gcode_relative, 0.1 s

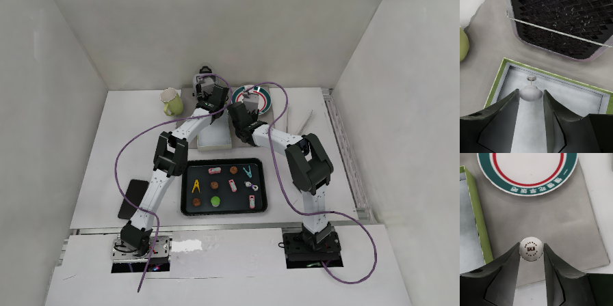R 485 -103 113, 83 -21 -51, -23 -97 2, 27. L 619 80 64, 81 31 -51, 35 -94 -1, 26. Camera -160 4 969, 50 -2 -87, -3 -100 1

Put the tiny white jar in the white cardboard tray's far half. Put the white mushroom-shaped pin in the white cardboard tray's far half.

T1 G91 G1 X2.5 Y-0.3 Z0.4 A-0.1 B-0.2 C-0.1 S10.4
T2 G91 G1 X-0.1 Y-0.3 Z-2.2 A0.1 B-0.2 C0.0 S10.1
